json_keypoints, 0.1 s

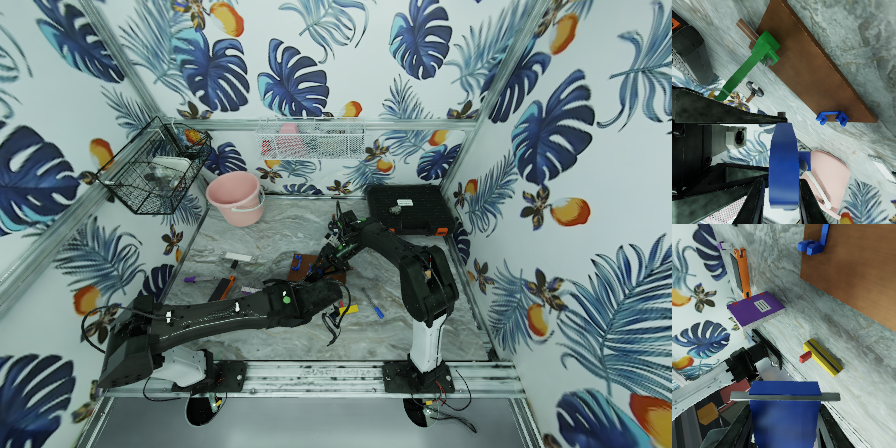R 288 -8 136, -31 77 -56, -5 -60 -80, 44. L 251 6 163, 78 -6 -63, -39 73 -56, 25. Camera -56 -61 808, 63 0 -78, 0 -100 0
{"right": {"points": [325.6, -100.6, 203.0, 289.6, 10.9, 161.7, 286.2, -27.7, 110.4]}, "left": {"points": [157.7, 12.8, 238.2, 242.0, 22.1, 150.5, 259.6, -10.6, 175.2]}}

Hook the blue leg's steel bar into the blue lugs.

{"right": {"points": [325.6, -100.6, 203.0, 288.5, -2.4, 144.0, 287.4, -14.4, 128.1]}, "left": {"points": [157.9, 11.6, 233.3, 241.7, 22.1, 145.1, 259.6, -11.7, 169.9]}}
